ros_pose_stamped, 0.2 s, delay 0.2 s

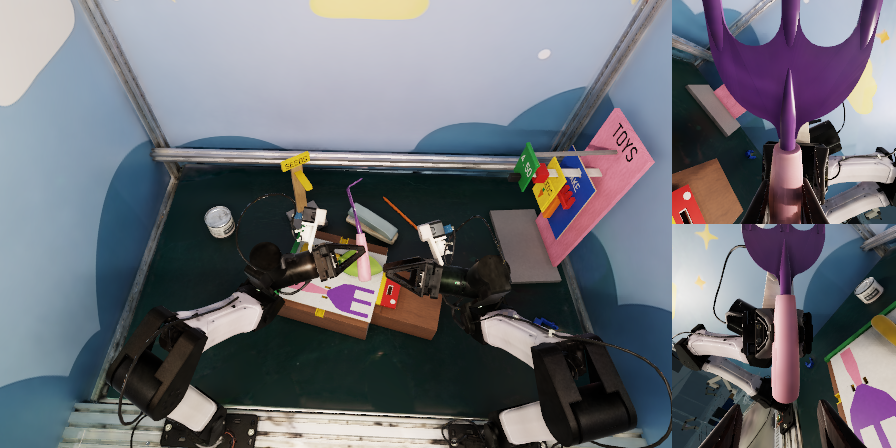R 274 -67 245, 10 99 8, 60 1 -80, 51. L 308 0 264, 30 -95 11, -57 -9 82, 22. Camera -100 17 963, 56 4 -83, 4 -100 -1
right_pose: {position: {x: 0.2742, y: -0.0674, z: 0.2454}, orientation: {x: -0.654, y: -0.181, z: -0.264, w: 0.685}}
right_gripper: {position: 0.0510}
left_pose: {position: {x: 0.3084, y: -0.0004, z: 0.2640}, orientation: {x: 0.660, y: -0.101, z: 0.327, w: 0.669}}
left_gripper: {position: 0.0225}

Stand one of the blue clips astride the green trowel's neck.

right_pose: {position: {x: 0.2685, y: -0.1392, z: 0.1789}, orientation: {x: -0.773, y: -0.092, z: -0.352, w: 0.520}}
right_gripper: {position: 0.0521}
left_pose: {position: {x: 0.2964, y: 0.0277, z: 0.2314}, orientation: {x: 0.716, y: -0.293, z: 0.277, w: 0.570}}
left_gripper: {position: 0.0104}
